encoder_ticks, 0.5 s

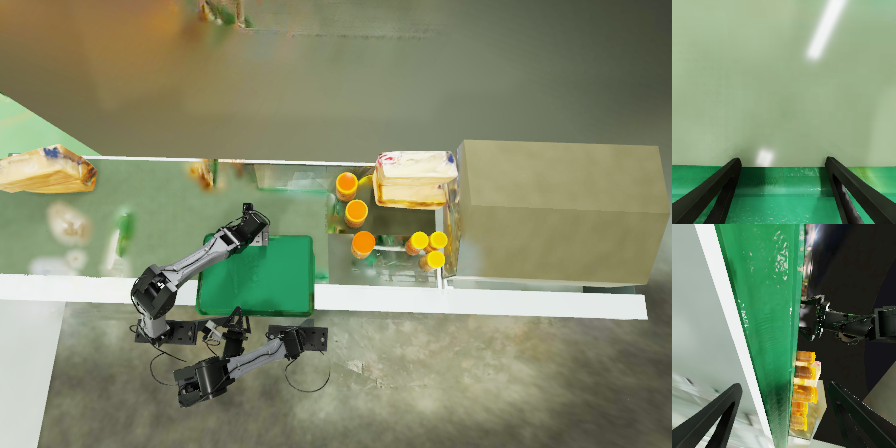R joints 111 134 54 -78 63 70, 78 -26 14, 98 -8 -17, 17 0 98, 92. L joints -41 121 87 -41 -13 -42, 366 -39 15, 33 2 -94, 3 -100 -1, 92. Camera 138 -340 1262, 22 0 -98, 5 -100 1
3310,3571,2664,1163,2768,2840,92,1576,3427,3037,1583,1904,1572,92

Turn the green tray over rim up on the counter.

3310,3571,2664,1163,2768,2840,92,1570,3412,3012,1569,1916,1570,92
